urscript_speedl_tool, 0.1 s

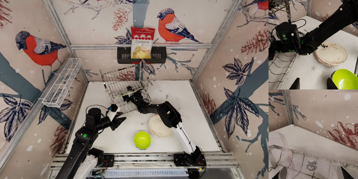R -85 783 619, -65 12 75, 75 1 66, 71. L -76 633 313, 78 35 51, 58 -10 -81, 38. Camera 898, 0 77 64, 100 1 0

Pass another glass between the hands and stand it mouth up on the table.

speedl(in_tool([-0.007, 0.001, 0.004, 0.00, -0.05, -0.04]), a=5) # right
rq_move(170) # right
speedl(in_tool([0.000, 0.000, 0.000, 0.00, 0.00, 0.00]), a=5) # left
rq_move(148) # left
